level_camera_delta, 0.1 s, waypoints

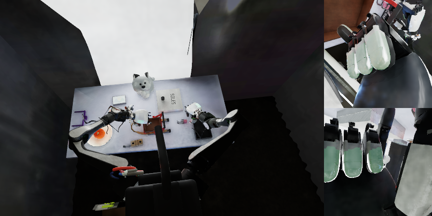R 183 1237 587, -54 82 -19, 34 1 -94, 34, tips 30 96 69, 35 40 76, 15 70 -3, 30 67 -19, 44 66 -31. L -149 1189 523, 7 100 1, 99 -7 12, 33, tips 8 -103 86, 6 -44 89, 16 -80 19, 36 -79 13, 54 -79 7. Camera 1281, -1 88 48, 100 1 0

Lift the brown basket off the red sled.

R500500500499500500506t500498500i500501500 L500508501501500500497t500500500
